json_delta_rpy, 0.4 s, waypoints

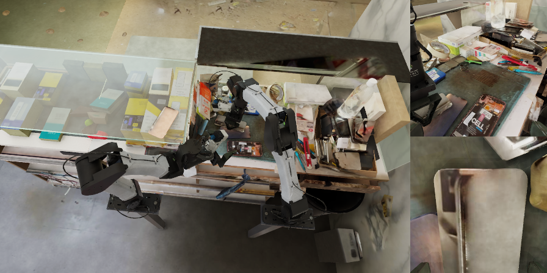R 409 -68 26, -7 14 -99, 96 -25 -11, 80. L 218 -41 178, 57 -80 -19, -82 -58 0, 89. Camera -182 26 982, 46 2 -89, 9 -100 2

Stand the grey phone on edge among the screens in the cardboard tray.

{"right": {"position": {"x": -0.7, "y": -0.8, "z": -14.2}, "rotation": {"roll": -0.3, "pitch": -0.3, "yaw": -0.1}, "grip": 0.86}, "left": {"position": {"x": -0.1, "y": 0.9, "z": -0.7}, "rotation": {"roll": -0.1, "pitch": 0.5, "yaw": 0.0}}}
